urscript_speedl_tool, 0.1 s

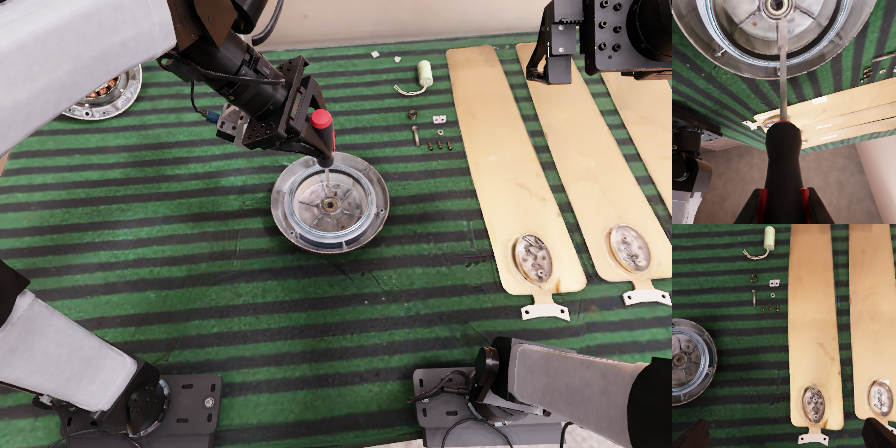R 245 257 309, -1 86 50, 100 -1 4, 95. L -13 374 310, 64 77 -3, 23 -15 96, 28. Camera 587, 1 89 46, 100 -1 0

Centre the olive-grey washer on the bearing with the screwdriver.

speedl(in_tool([0.000, 0.000, 0.000, 0.00, 0.00, 0.00]), a=5) # right
rq_move(0) # right
speedl(in_tool([-0.008, -0.002, -0.067, -0.35, 0.05, 0.44]), a=5) # left
rq_move(255) # left
